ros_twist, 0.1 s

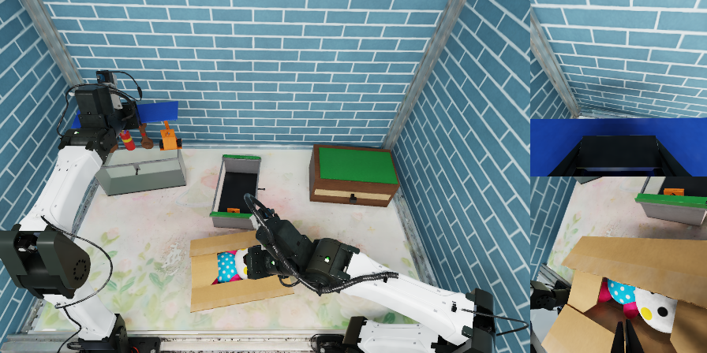R 161 -24 212, 34 61 -71, 36 -79 -50, 0. L 536 328 363, 93 14 -35, 16 -99 1, 56. Camera -132 -48 875, 64 -2 -77, -1 -100 2

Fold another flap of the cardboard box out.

right_twist: {linear: {x: 0.001, y: -0.002, z: -0.007}, angular: {x: 0.00, y: 0.00, z: 0.00}}
right_gripper: {position: 0.000}
left_twist: {linear: {x: 0.015, y: 0.029, z: -0.017}, angular: {x: 0.01, y: 0.01, z: 0.03}}
left_gripper: {position: 0.014}
